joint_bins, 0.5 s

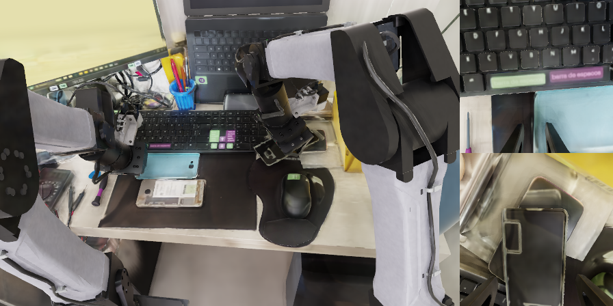R joints 28 120 91 -57 20 84, 386 -64 51, 21 -27 -94, -83 -56 -2, 83. L joints 16 89 38 -11 8 14, 317 278 21, 47 -1 -88, -1 -100 0, 25. Camera -85 -4 561, 63 10 -77, 10 -99 -5

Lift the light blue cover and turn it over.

128 128 128 128 128 128 232 128 128 128 128 128 128 65
